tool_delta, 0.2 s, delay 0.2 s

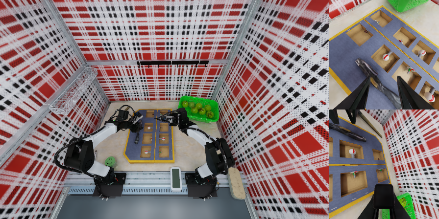R 12 699 517, -60 46 65, 22 -69 69, 15. L -215 766 478, 53 75 41, 66 -7 -74, 56. Camera 892, -1 76 65, 100 1 0

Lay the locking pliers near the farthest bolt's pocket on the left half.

R496521482440479465485 L455489483553493442501
